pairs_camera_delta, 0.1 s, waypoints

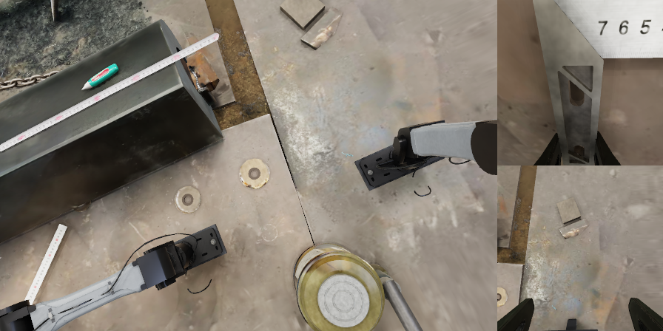R 265 -325 456, -4 -32 95, 92 -39 -9, 92. L -604 479 862, 11 27 96, 35 -91 22, 31. Camera 855, -15 -14 -98

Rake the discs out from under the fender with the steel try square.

R: position x=+0 y=+0 z=+0 | L: position x=+5 y=+10 z=+13 rotation rx=+0.8 ry=+0.8 rz=-1.0 grip=-4
